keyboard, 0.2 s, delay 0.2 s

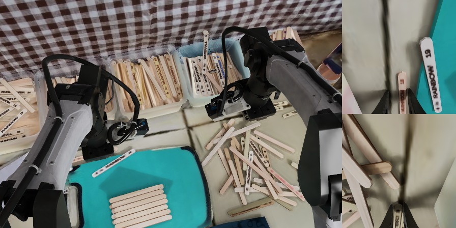R 195 745 360, -1 100 1, -29 -1 96, 12. L -159 745 268, -1 100 1, 27 1 -96, 24. Camera 758, 1 90 43, 100 -1 0

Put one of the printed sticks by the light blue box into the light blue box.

R> d5 w1 x1 L> w1 x5
